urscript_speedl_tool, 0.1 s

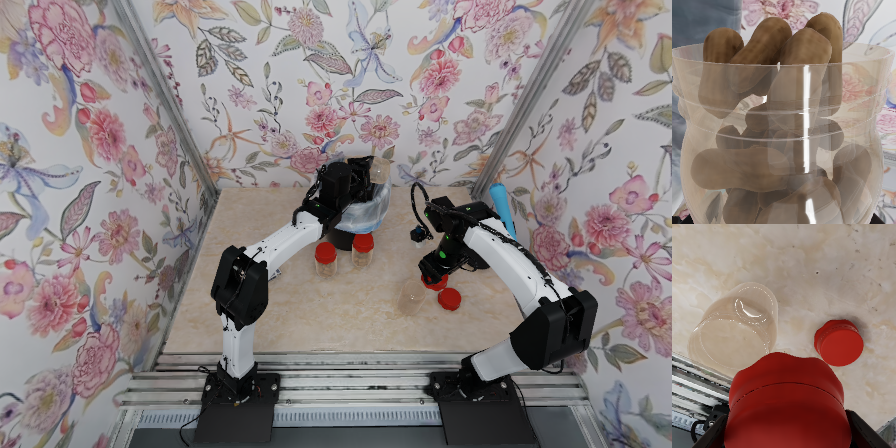R 274 685 381, 0 100 0, 84 0 54, 66. L 98 527 630, 58 9 81, -14 -97 21, 72. Camera 872, 0 77 63, 100 0 0

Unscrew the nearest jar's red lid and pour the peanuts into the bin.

speedl(in_tool([0.000, 0.000, 0.000, 0.00, 0.00, 0.00]), a=5) # right
rq_move(127) # right
speedl(in_tool([0.364, 0.061, -0.012, -0.13, 0.51, -0.93]), a=5) # left
rq_move(116) # left
